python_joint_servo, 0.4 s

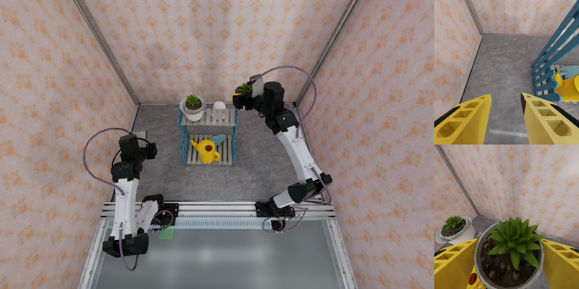R joints 21 86 102 -33 -7 4, 411 -121 430, 83 46 -30, 45 -88 -11, 86. L joints 10 46 57 -52 1 0, 248 330 256, 76 7 -65, 10 -100 0, 44. Camera -160 -4 985, 50 0 -87, 0 -100 -1
right.servo_j([0.371, 1.502, 1.782, -0.581, -0.125, 0.071])
right.gripper.move(0.086)
left.servo_j([0.177, 0.798, 1.002, -0.901, 0.016, 0.008])
left.gripper.move(0.044)

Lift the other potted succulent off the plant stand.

right.servo_j([0.308, 1.350, 1.571, -0.489, 0.002, 0.102])
right.gripper.move(0.075)
